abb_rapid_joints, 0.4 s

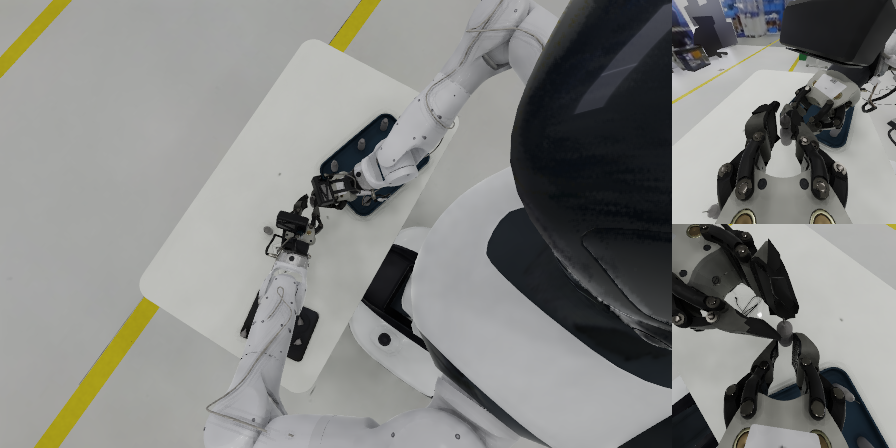R joints -16 -48 -31 -106 -18 25 -4, 372 -20 122, 52 63 -58, 78 -63 1, 19. L joints 26 -55 27 -79 35 -4 46, 377 -5 173, 32 -95 -6, -95 -32 -2, 14. Camera 212 137 972, 10 -15 -98, -84 -54 0
T_ROB_R: MoveAbsJ [-15.9,-47.6,-30.8,-106.5,-17.9,25.4,-3.7], vmax, fine, tool0;
T_ROB_R: g_MoveTo 18.8;
T_ROB_L: MoveAbsJ [25.6,-55.2,27.1,-78.6,35.5,-4.3,46.0], vmax, fine, tool0;
T_ROB_L: g_MoveTo 13.9;

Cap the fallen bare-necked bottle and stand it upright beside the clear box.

T_ROB_R: g_MoveTo 0.0;
T_ROB_L: MoveAbsJ [25.9,-55.7,27.2,-77.8,35.7,-4.6,46.3], vmax, fine, tool0;
T_ROB_L: g_MoveTo 0.0;
